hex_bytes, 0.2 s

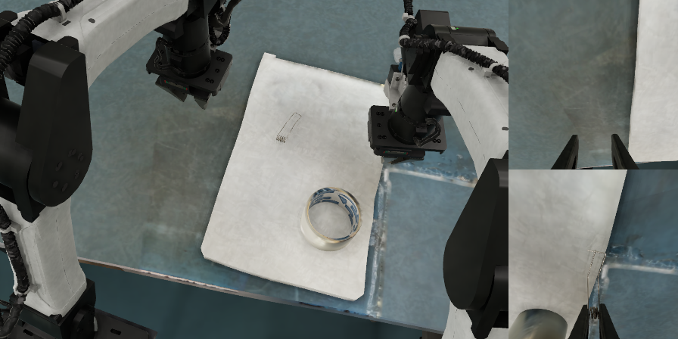R 237 653 335, 0 100 -2, 100 0 -5, 10. L -64 611 407, 0 100 1, 93 0 -36, 31. Camera 719, 4 90 43, 100 -4 0

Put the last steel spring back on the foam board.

7D374482E80380E7E9F10800800800800800800A99
